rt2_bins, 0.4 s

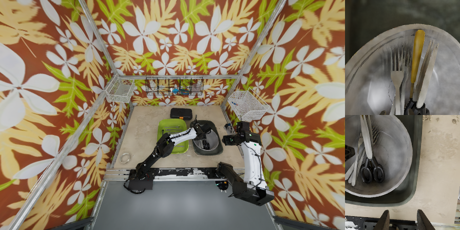R 185 -335 204, 36 3 -93, 8 -100 0, 34. L 269 -188 84, 26 -33 -91, 0 -94 34, 28. Camera -119 64 893, 63 0 -78, -1 -100 0

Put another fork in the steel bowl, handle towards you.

0 128 128 128 128 128 128 161 128 127 128 128 128 128 181
